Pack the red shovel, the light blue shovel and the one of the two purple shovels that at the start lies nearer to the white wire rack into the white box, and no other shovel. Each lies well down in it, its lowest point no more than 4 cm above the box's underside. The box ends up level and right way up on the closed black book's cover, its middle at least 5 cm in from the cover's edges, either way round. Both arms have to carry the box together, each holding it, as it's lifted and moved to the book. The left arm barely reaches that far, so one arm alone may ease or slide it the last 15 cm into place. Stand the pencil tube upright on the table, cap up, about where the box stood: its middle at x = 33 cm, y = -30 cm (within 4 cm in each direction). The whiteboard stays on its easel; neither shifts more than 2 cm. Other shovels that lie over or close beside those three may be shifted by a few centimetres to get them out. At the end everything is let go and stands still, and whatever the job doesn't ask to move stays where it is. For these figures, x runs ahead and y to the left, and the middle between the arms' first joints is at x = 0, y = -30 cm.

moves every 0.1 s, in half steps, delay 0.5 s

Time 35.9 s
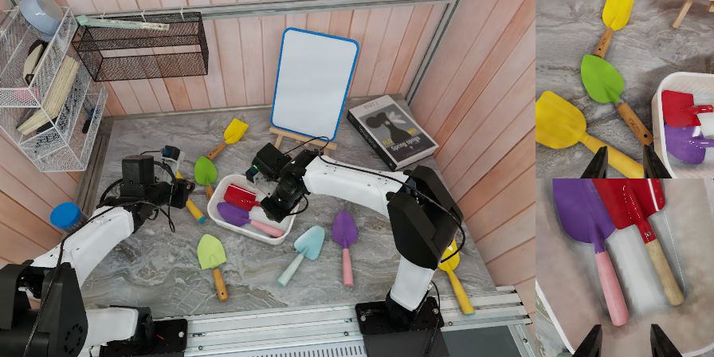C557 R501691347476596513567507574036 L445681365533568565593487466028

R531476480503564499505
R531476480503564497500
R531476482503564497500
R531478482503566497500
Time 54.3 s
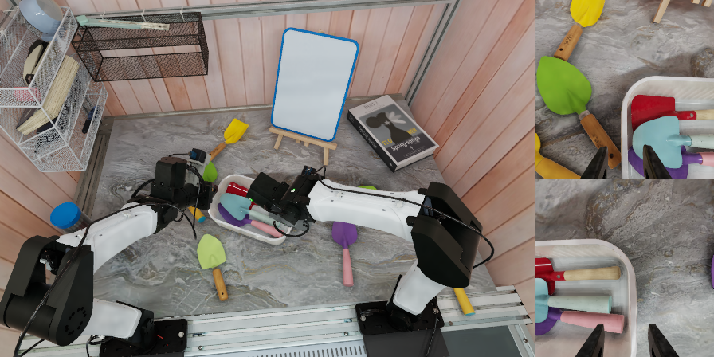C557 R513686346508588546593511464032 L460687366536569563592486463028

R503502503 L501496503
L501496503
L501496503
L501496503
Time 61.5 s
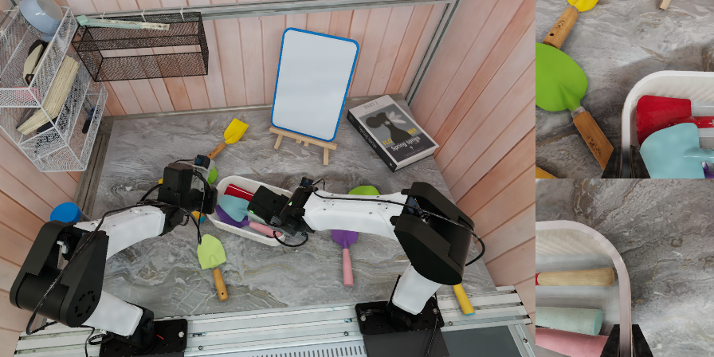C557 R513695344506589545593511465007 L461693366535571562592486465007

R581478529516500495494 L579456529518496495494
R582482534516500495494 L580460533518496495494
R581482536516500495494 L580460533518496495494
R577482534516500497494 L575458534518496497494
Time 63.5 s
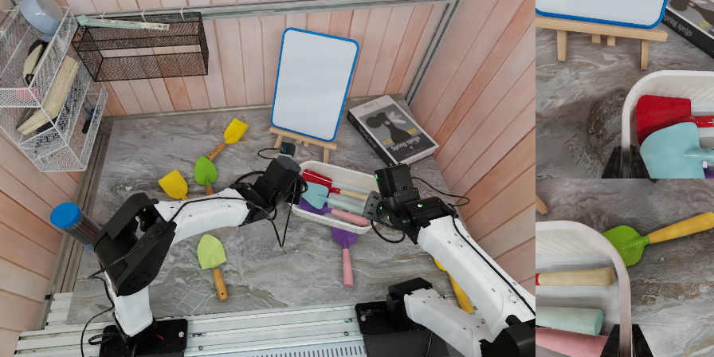C557 R570683347510583554594511467007 L518682369537562569592485464006

R573474562523492499494 L573456548524490497494
R564474564523492499494 L564456549524490497494
R562468576525492495494 L561452561525490493494
R563460589529490494494 L560446571528488492494
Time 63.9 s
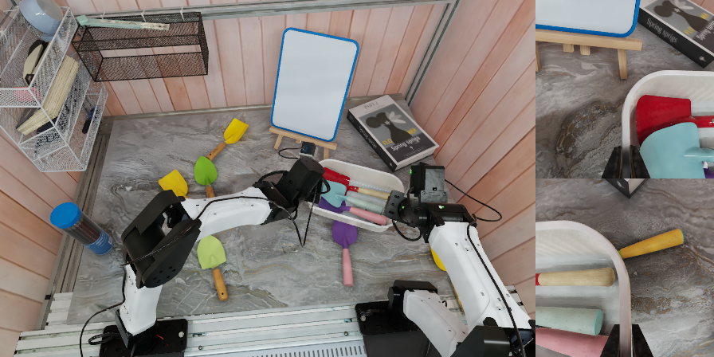C557 R583684348511582556594510466007 L531682370538560570592485463006

R552454583527490494494 L549442565528488492494
R548450595530490492494 L545440577530490491494
R542450601530490492494 L539438583530488491494
R537452595529492494494 L535438578528490490494
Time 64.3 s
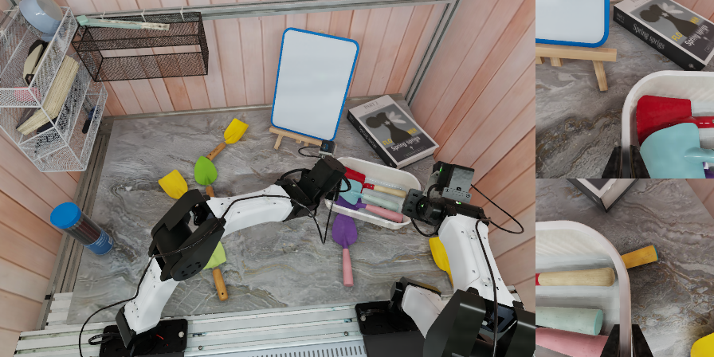C557 R594686351511581557593512466007 L542684373538559571591486462007

R529454595529492494494 L530440572526492491494
R521454588526492496494 L519440569526492491494
R520454590526492496494 L519440569526492491494
R517454587526492496494 L516442564524492491494
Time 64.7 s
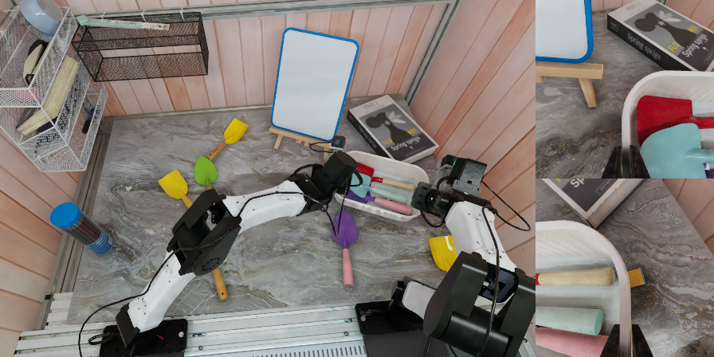C557 R602687358512580559594511467007 L550685380538556574592487463007

R512456571525494495494 L514442550523494493494
R509456566524494497494 L509444545521494492494
R506456561522494496494 L508444542521494492494
R508456563522492496494 L507446544519494491494
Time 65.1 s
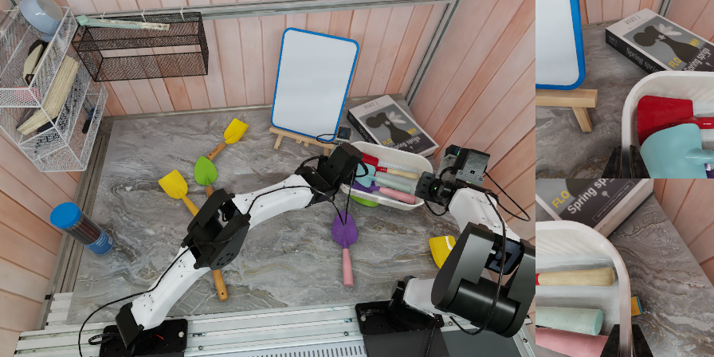C557 R606687366512577562594511468007 L554685388537553576592488463007

R508458563522494496494 L507446544519494491494
R506458563522494496494 L506448542519494491494
R506460563520494496494 L506450542519494491494
R505460558520492496494 L505450537518494491494
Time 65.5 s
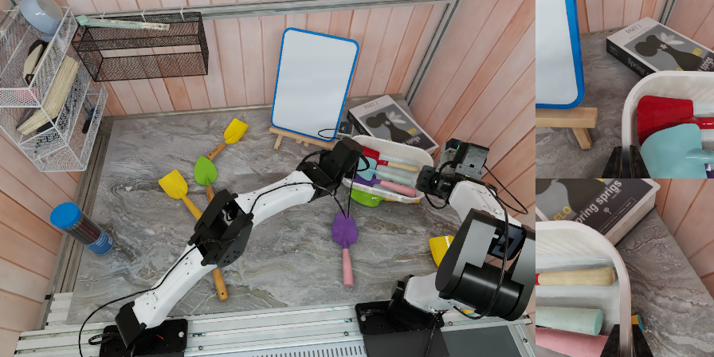C557 R608686371513576564594511468007 L555684392537551578592488463007

R505458552520494496494 L505450531518494491494
R503460543520494496494 L503450524518496491494
R502460540518494495494 L504450522518496491494
R502460542518494497494 L504452522518496491494
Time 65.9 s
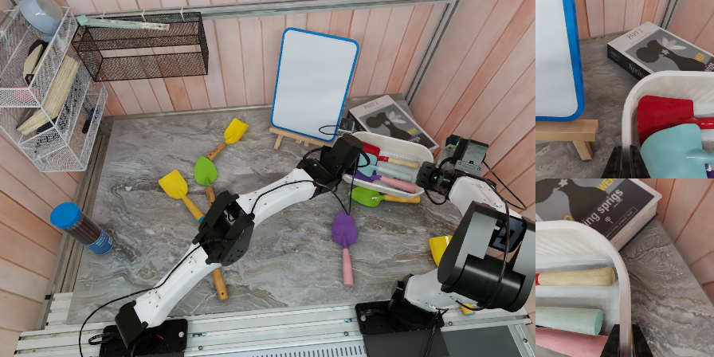C557 R608686374513575565594512469007 L556684396537550579592489463007

R502460542520494498494 L504452522518496491494
R502460542520492498494 L504452522518496491494
R502460542520494498494 L504452522518496491494
R502460540518494495494 L504452522518496491494
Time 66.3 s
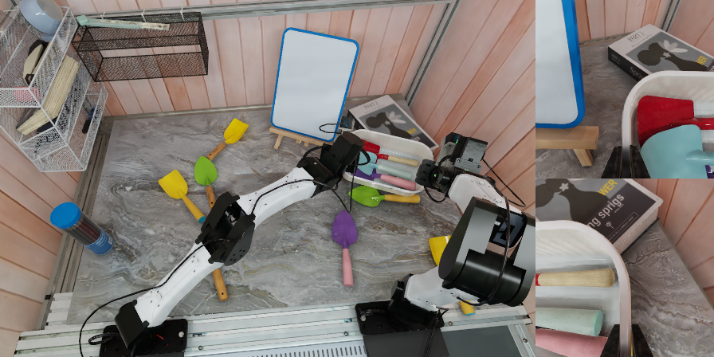C557 R609686376513574566594512469007 L556684397537549579593489464007

R502460540518494495494 L504452522518496491494
R503462539518494497494 L504454520516496490494
R501464536518492497494 L503458516513496492494
R502466534515492498494 L504460514513496492494
R502466534516494497494 L504460514513496492494
R502466534516494497494 L504460514513496492494
R503466532515494498494 L504462514511496491494
R503468532513494498494 L504462514511496491494
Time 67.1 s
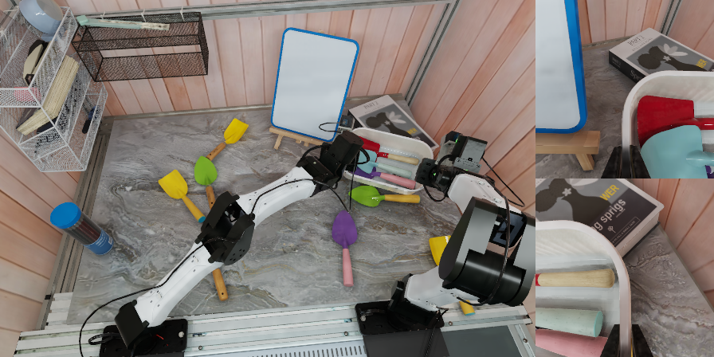C557 R609685377513573567594512469007 L556683398537548580592490463007

R503468532513494498494 L505462512511496491494
R503468532513494498494 L503464511511496491494
R501468532513494498494 L503464511511496491494
R501468532513494498494 L503464511511496491494
R501468532513494498494 L503464511511496491494
